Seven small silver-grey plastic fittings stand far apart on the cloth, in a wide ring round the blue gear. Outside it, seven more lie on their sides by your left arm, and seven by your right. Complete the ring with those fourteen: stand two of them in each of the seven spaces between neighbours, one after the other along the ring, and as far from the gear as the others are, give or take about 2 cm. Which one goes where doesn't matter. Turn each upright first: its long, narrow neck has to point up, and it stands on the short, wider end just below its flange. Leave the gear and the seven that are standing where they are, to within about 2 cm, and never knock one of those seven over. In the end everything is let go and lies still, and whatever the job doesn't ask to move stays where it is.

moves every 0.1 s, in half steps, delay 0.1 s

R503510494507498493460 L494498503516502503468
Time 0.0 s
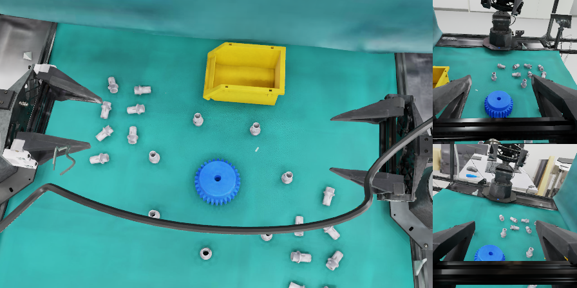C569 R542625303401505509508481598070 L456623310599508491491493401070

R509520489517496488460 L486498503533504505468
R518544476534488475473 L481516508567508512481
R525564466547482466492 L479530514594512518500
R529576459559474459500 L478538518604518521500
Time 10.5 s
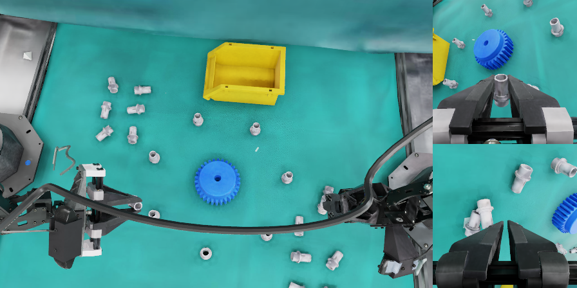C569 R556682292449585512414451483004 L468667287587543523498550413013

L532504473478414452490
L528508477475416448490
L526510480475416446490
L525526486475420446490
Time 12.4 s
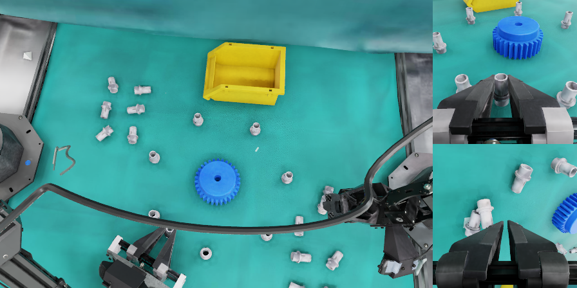C569 R556682292449585512414451483004 L480685282548519585587497451013

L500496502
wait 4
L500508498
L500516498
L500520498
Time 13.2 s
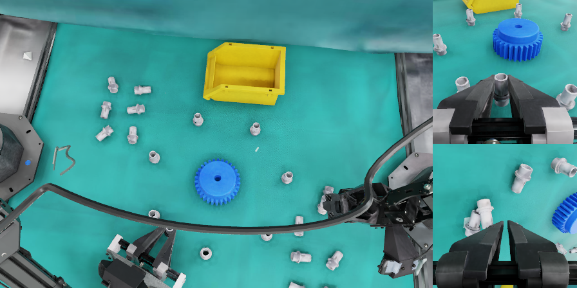C569 R556682292449585512414451483004 L480685283548519585587497451013

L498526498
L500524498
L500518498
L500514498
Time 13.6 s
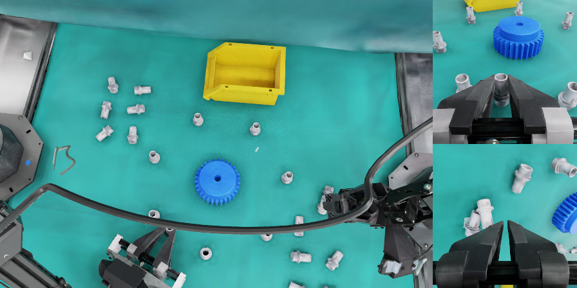C569 R556682292449585512414451483004 L480686283548519586587496452013

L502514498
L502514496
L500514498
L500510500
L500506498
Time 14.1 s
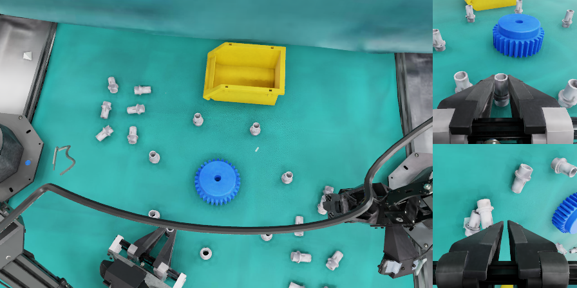C569 R556682292449585512414451483004 L480687283548519585587497451013

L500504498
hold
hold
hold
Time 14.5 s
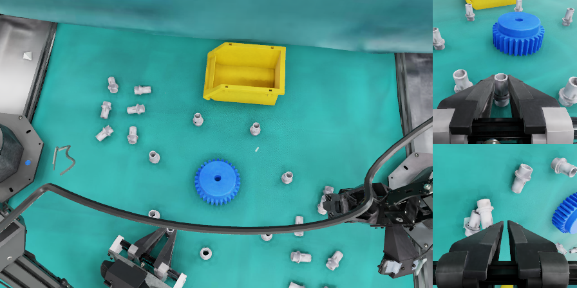C569 R556682292449585512414451483004 L480688283548519585587497451013

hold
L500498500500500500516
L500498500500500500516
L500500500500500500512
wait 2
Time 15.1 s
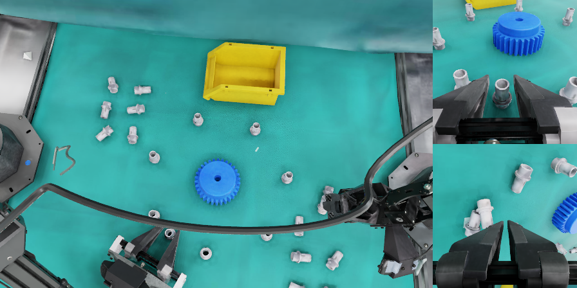C569 R556682292449585512414451483004 L480688283548519586587497451027

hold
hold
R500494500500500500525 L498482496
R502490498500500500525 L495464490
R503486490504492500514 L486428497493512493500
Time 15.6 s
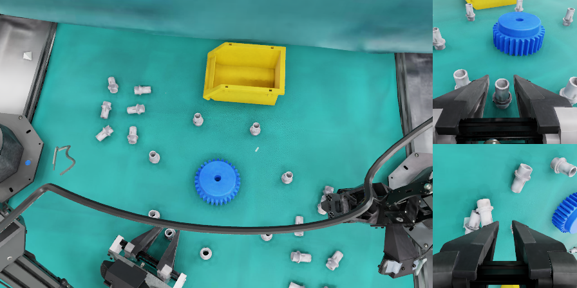C569 R556682293449585512414451484020 L480687283548519586588497452027

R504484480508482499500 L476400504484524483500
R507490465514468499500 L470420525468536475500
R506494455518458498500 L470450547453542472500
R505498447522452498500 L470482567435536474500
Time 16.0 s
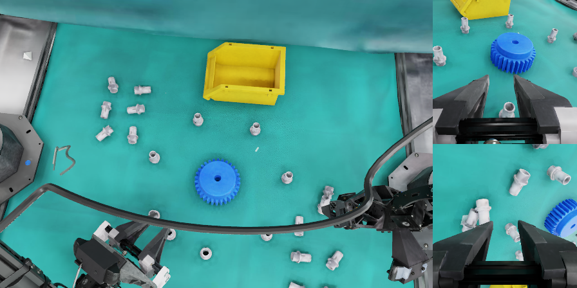C569 R556680289448585511417453472028 L476675285562524575579480441027

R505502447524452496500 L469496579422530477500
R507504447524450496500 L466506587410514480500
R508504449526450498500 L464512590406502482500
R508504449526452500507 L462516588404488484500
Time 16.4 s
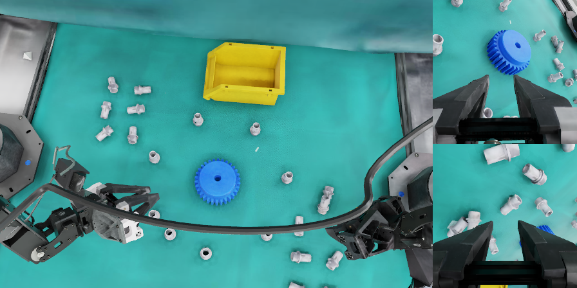C569 R557679282447585507427459446028 L472673297576541550564443449027

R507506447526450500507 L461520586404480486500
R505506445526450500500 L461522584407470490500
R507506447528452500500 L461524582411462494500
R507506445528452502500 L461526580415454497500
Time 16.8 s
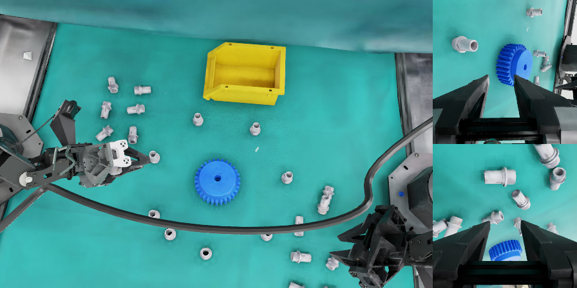C569 R558680273445584504446468422035 L466674313577557529558419505027

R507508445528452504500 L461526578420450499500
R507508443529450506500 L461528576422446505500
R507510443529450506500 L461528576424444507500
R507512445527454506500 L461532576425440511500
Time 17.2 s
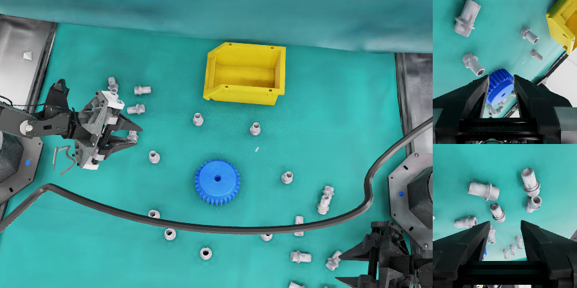C569 R559681262443582501475483405035 L460677330571568519540440569027

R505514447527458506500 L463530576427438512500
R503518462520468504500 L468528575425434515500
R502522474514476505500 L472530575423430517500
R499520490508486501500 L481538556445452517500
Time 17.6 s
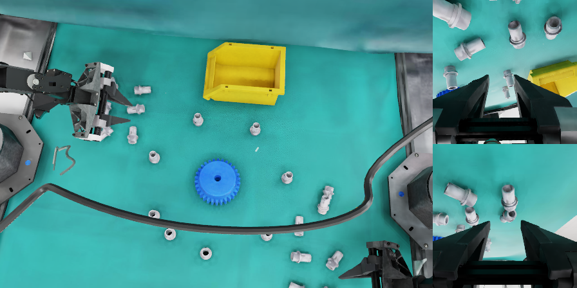C569 R559683254441581498495494400035 L454681342560579513511476596027

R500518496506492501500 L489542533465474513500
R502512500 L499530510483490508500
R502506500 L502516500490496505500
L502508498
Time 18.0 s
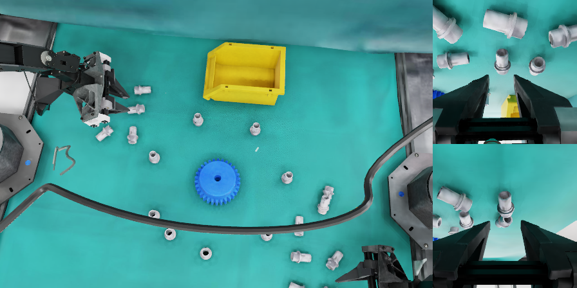C569 R558686253440580498500497400035 L451687350552585505490500599027

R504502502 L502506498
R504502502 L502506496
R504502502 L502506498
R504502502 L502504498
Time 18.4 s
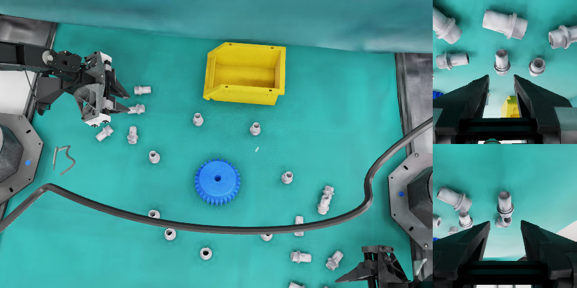C569 R558686252440580498500497400035 L451687350551586504490501599027

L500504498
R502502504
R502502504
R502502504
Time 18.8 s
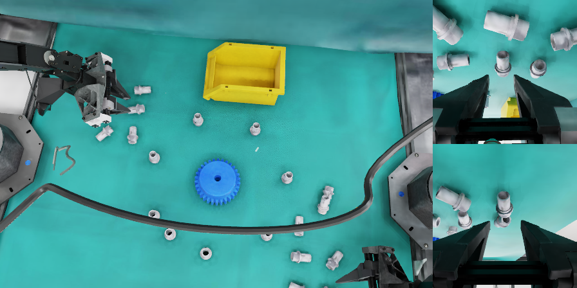C569 R559686252440580498501498400035 L451688350551586504489502599027

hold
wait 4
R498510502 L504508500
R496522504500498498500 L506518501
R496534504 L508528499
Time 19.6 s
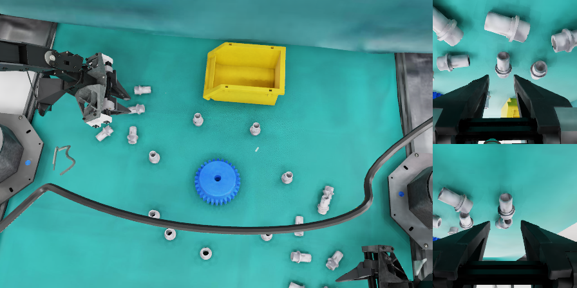C569 R559686253440580498501498400035 L451688350551586503489502599027

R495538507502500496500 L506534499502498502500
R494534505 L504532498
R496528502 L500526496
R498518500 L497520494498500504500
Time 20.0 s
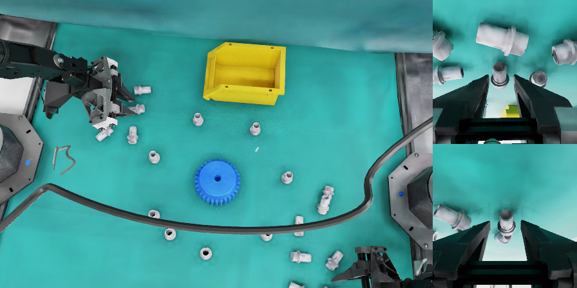C569 R558693253442581498503499400035 L453694351551586505489501599027

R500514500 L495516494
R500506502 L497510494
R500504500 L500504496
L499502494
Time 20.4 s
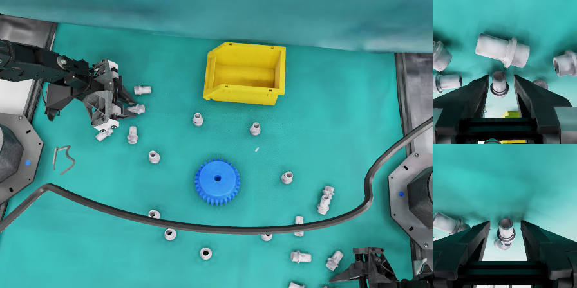C569 R558695253442581498503499400035 L452696351549587505488501599027

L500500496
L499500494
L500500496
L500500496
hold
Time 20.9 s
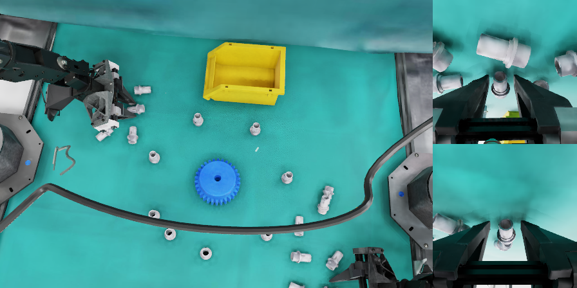C569 R558695253442581498502499400035 L452696351549587504489501599027

hold
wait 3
R500500500500500500472 L498500498500500500479
R500500502500500500472 L498500498500500500479
R500500500500500500485 L500500500500500500490
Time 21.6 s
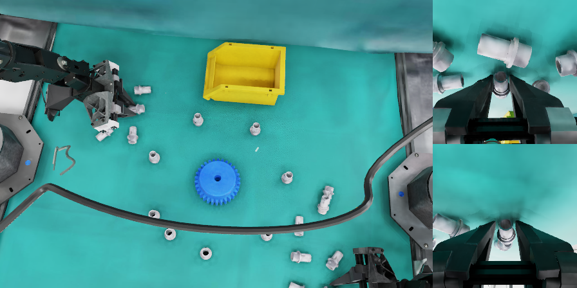C569 R558695253442581498502499400018 L452696350549587504489501599015

R500500502500500500494 L498500500500500500494
R500500502500500500494 L500500500500500500494
R500500502500500500494 L500500500500500500494
R498482502 L500490500
R498464502498504502490 L500480500500500496490
R483448508482538506490 L508460499500508496490
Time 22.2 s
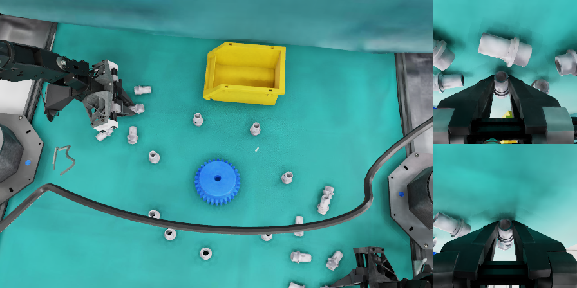C569 R558694253442581498502500400014 L452695350549587504489501599013

R471440513467568509490 L514448497500514498490
R459452512455588514490 L532444499507538507490
R455464512451594516490 L550446500515560513490
R453474512452594520490 L560454499522572520490
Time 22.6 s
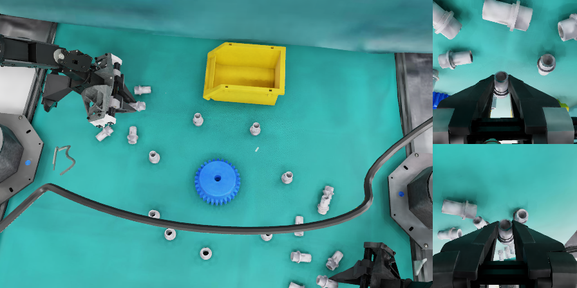C569 R554687256439579508462480410014 L455687349548588498502501600013

R453480514452592522490 L564464492524576524490
R453484514452592526490 L564468494527574528490
R453486512452590530490 L564470496531572529490
R453486510453588534490 L564472498537568533490
